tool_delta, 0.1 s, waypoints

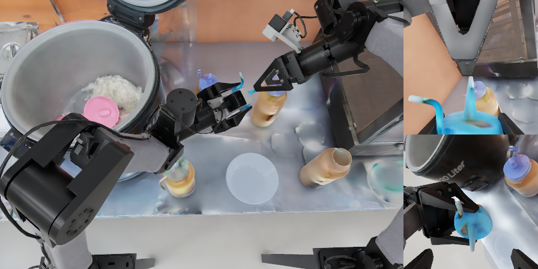R 153 515 349, -75 66 -8, 49 63 61, 83. L 104 559 337, 84 13 53, 44 40 -80, 56. Camera 885, 2 92 40, 100 -2 0

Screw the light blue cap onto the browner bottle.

R494506541500497503501 L497501501499499499459
